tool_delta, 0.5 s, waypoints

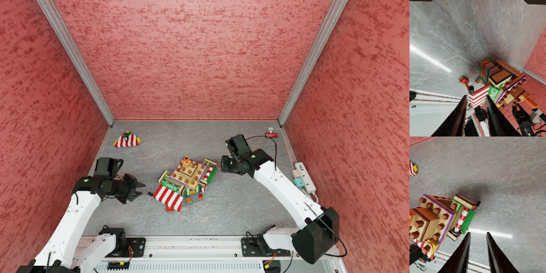R 104 702 407, -25 87 43, 97 25 5, 27. L -262 747 316, 47 83 31, 38 -51 77, 32. Camera 893, 1 77 63, 100 -1 0

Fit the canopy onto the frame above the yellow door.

R500499501501500499501 L600600461510517544510
